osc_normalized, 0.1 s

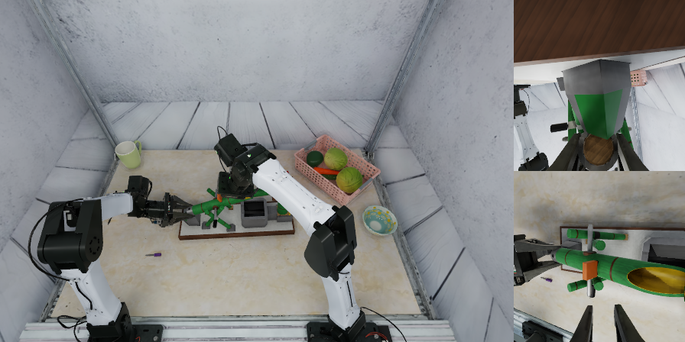R 352 20 211, 25 34 -91, 8 -94 -33, 20. L 367 167 90, 17 -90 -40, 98 13 12, 34. Camera -127 -64 881, 65 0 -76, -1 -100 0

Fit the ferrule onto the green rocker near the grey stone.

[0.000, 0.000, 0.000, 0.000, 0.000, 0.000, 0.57, 0.000, 0.000, 0.000, 0.000, 0.000, 0.000, -0.05]
